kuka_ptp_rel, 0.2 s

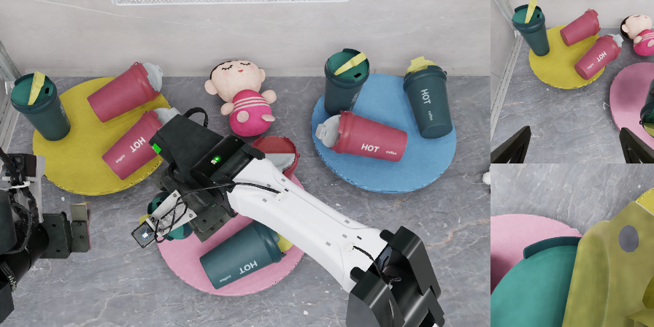R joints 50 131 124 -58 -5 -85, 343 119 136, 20 37 -91, 67 62 40, 80. L joints -2 52 47 -35 -2 -1, 295 299 225, 77 -1 -64, 0 -100 0, 93. Camera -4 -6 866, 51 3 -86, 1 -100 -2

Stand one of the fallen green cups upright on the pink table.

R: PTP_REL {A1 -0.32, A2 -2.95, A3 -5.69, A4 4.94, A5 -1.26, A6 7.70}
R: GRIP(53.7)
